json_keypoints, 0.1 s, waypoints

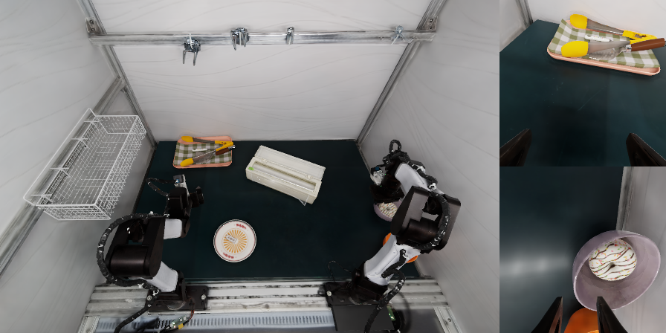R 309 -481 101, 1 -21 -98, 0 -98 21, 32. L 387 317 85, 88 10 -46, 15 -99 6, 92. Camera -115 65 880, 62 -2 -78, -2 -100 0
{"right": {"points": [307.7, -455.5, 218.2, 309.4, -455.0, 95.3, 309.2, -506.2, 106.3]}, "left": {"points": [281.0, 304.9, 140.2, 394.8, 262.1, 87.9, 378.5, 372.3, 81.2]}}

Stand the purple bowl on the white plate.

{"right": {"points": [309.1, -457.8, 186.6, 308.3, -456.4, 63.9, 308.4, -506.9, 74.1]}, "left": {"points": [281.1, 305.0, 140.3, 394.9, 262.2, 88.0, 378.5, 372.3, 81.3]}}
